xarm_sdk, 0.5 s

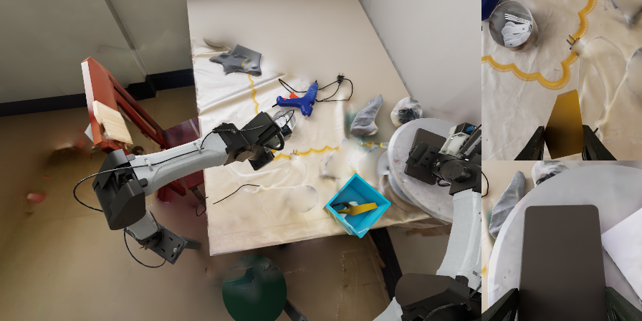R 601 -311 184, 64 1 -77, 3 -100 1, 85. L 393 121 134, 45 -18 -88, -51 -86 -9, 38. Camera 94 32 801, 33 19 -92, 50 -86 0
right.set_servo_cartesian([601.1, -311.1, 184.0, 179.3, -39.9, 2.3])
right.set_gripper_position(782)
left.set_servo_cartesian([393.4, 121.1, 133.8, -174.2, -28.4, -33.4])
left.set_gripper_position(346)

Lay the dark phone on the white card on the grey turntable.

right.set_servo_cartesian([606.8, -319.0, 171.9, 179.9, -38.9, 2.8])
right.set_gripper_position(408)
left.set_servo_cartesian([389.9, -41.6, 140.6, -160.7, -27.4, -75.7])
left.set_gripper_position(0)
